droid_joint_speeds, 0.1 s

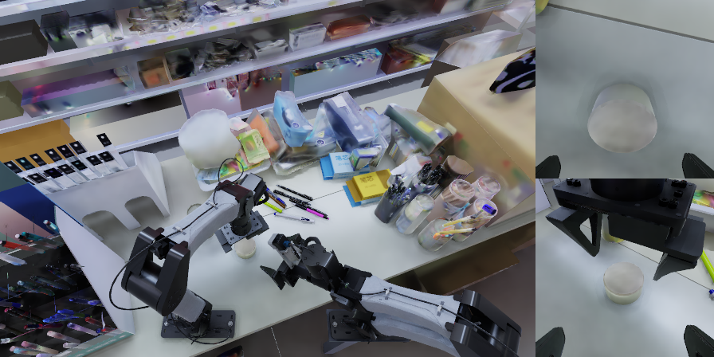R joints 57 52 12 14 0 0, 162 23 104, 49 76 -44, 84 -54 0, 92. L joints -29 88 60 -63 0 -60, 219 109 75, -2 1 -100, 52 -85 -1, 92. Camera -127 13 908, 56 3 -83, 1 -100 -3

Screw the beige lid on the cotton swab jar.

[0.00, 0.00, 0.00, 0.00, 0.00, 0.00, 0.00, 0.03, 0.03, -0.10, 0.15, 0.00, 0.02, 0.00]
